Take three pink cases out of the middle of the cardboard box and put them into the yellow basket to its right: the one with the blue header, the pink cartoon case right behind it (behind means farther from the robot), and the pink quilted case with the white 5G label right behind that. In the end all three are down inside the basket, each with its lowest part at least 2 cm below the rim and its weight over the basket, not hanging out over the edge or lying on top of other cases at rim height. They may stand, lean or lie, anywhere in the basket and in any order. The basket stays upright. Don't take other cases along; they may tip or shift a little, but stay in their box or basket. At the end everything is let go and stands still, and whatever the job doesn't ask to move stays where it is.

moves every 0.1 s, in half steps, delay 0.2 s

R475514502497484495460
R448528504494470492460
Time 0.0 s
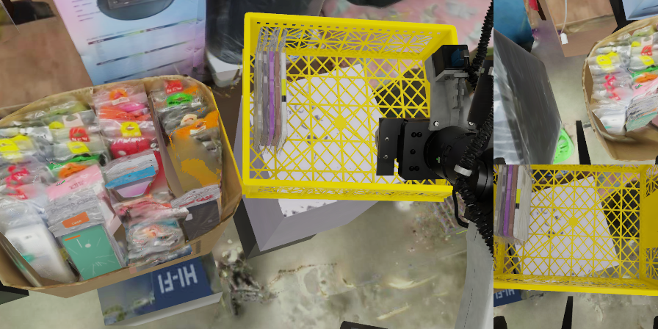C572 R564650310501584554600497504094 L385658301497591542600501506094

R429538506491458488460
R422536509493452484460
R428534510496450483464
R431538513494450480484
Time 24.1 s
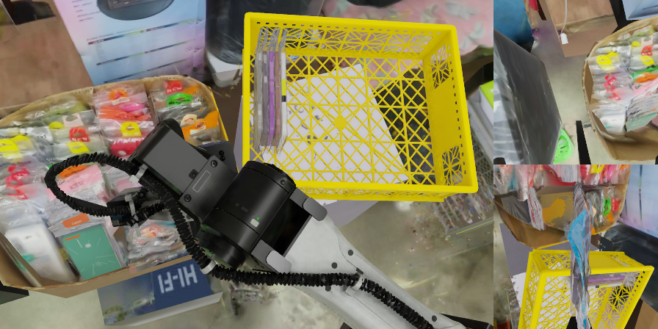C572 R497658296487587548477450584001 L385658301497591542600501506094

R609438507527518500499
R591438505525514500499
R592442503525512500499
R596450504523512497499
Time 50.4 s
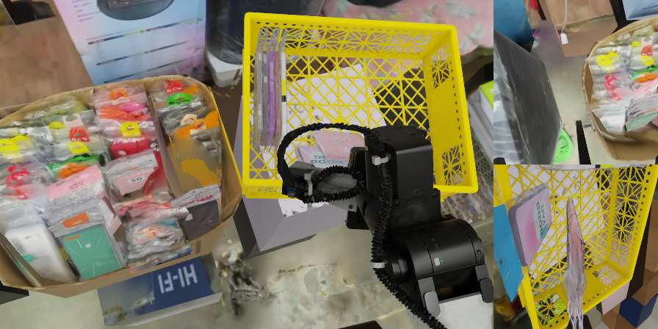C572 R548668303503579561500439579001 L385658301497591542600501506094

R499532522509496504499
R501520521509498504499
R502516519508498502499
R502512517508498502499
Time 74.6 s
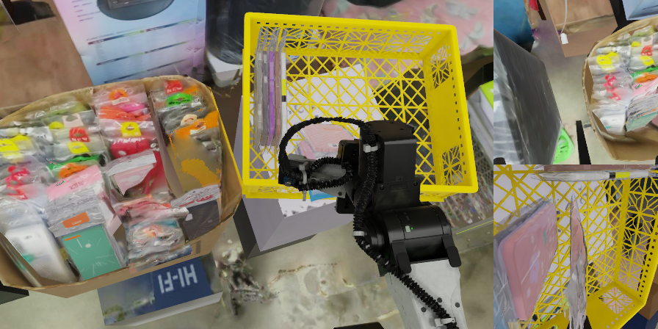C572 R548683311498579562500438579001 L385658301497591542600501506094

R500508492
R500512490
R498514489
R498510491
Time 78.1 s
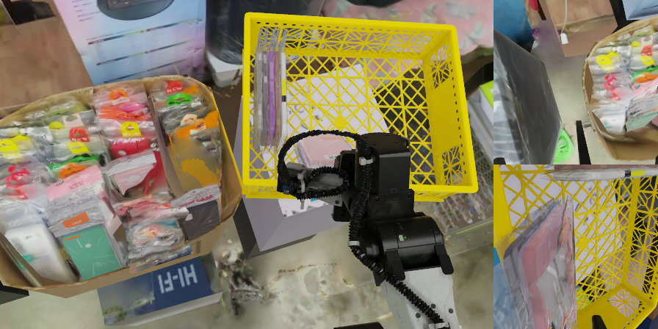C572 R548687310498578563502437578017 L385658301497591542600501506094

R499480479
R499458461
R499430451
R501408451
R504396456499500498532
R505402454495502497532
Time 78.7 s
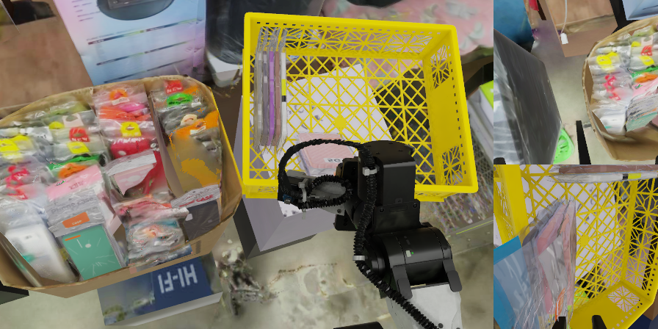C572 R547678305497576565502436576017 L385658301497591542600501506094

R505438460491502496517
R505474470489502495500
R509506479487502495500
R508508485489502495500
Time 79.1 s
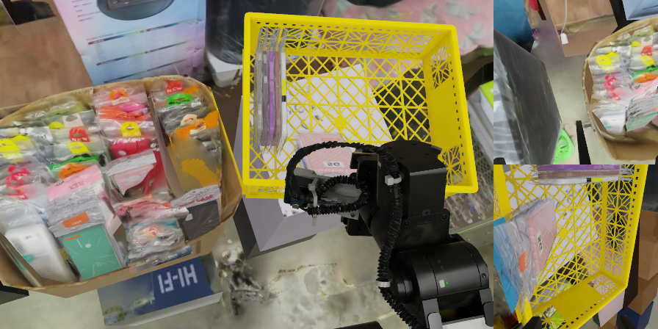C572 R547665301496575566502434575049 L385658301497591542600501506094

R506502493493500496500
R505500495495500497500
R505498497495500497500
R505498497
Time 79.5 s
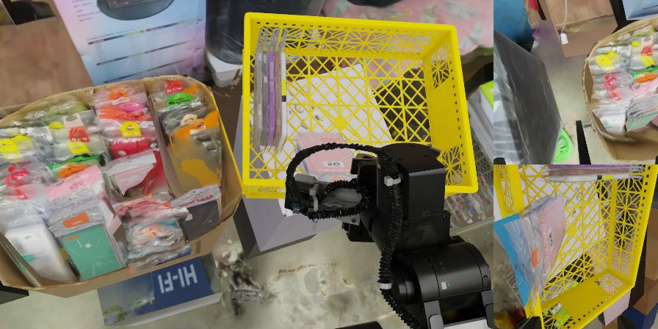C572 R547666299497577564502436577049 L385658301497591542600501506094

R504498499
R504496499
R502496499
R502496499
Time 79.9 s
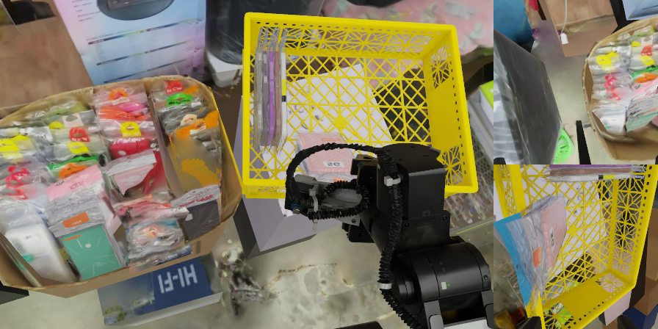C572 R547666299497577564502436577049 L385658301497591542600501506094

R504496499
R504496499
R504496501
R504496501
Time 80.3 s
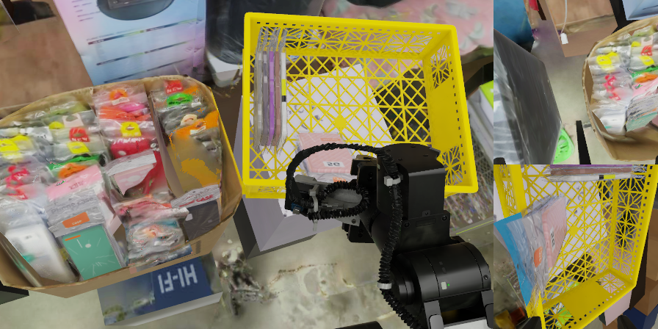C572 R547666299497577564502436577049 L385658301497591542600501506094

R504496499
R504496499
R502496499
R502496500
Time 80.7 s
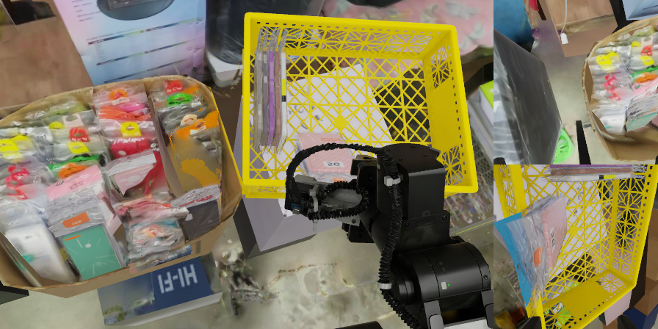C572 R547666299497577564502436577049 L385658301497591542600501506094

R504496501
R504496499
R504496499
R504496499
R504496499
R504496501
R502496500
R502496500
R504496499
R504496499
R504496499
R504496501
R504496501
R504496499
R502496499
done
